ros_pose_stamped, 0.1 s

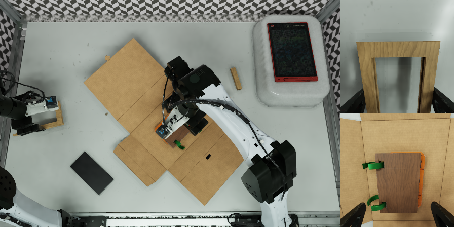R 326 -34 85, -18 16 -97, 70 71 -1, 91. L 353 434 42, 3 -19 -98, -97 -26 2, 84. Camera 155 7 851, 25 -1 -97, -1 -100 1
right_pose: {position: {x: 0.3263, y: -0.0340, z: 0.0851}, orientation: {x: -0.378, y: -0.918, z: -0.043, w: 0.114}}
right_gripper: {position: 0.0910}
left_pose: {position: {x: 0.3529, y: 0.4342, z: 0.0421}, orientation: {x: 0.790, y: -0.606, z: 0.068, w: 0.066}}
left_gripper: {position: 0.0836}

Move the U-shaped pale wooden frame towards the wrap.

right_pose: {position: {x: 0.3264, y: -0.0339, z: 0.0852}, orientation: {x: -0.379, y: -0.917, z: -0.043, w: 0.114}}
right_gripper: {position: 0.0916}
left_pose: {position: {x: 0.3385, y: 0.4262, z: 0.0549}, orientation: {x: 0.743, y: -0.658, z: 0.084, w: 0.082}}
left_gripper: {position: 0.0690}
